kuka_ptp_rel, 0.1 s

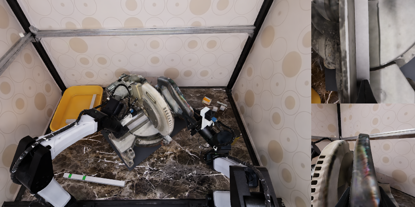R joints -2 75 18 75 -41 12, 331 -208 269, 75 62 25, 64 -77 0, 37. L joints -31 96 72 -41 2 21, 337 96 124, 34 -25 -91, -78 -62 -12, 0. Camera -129 -65 882, 64 0 -77, -1 -100 -1

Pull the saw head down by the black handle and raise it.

R: PTP_REL {A1 0.27, A2 -1.84, A3 1.91, A4 -4.85, A5 0.12, A6 -0.97}
R: GRIP(30.4)
